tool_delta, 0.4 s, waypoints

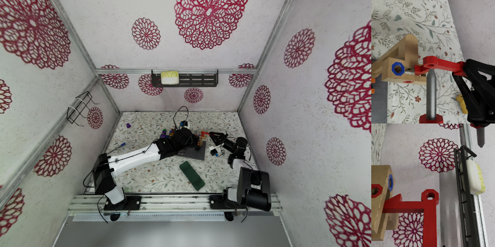R 162 660 454, -77 0 64, 0 -100 0, 14. L 65 632 408, 62 52 58, 74 -63 -23, 13. Camera 887, 0 77 64, 100 0 0

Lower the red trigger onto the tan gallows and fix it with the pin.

R500497500500500500486 L500500500500500500487
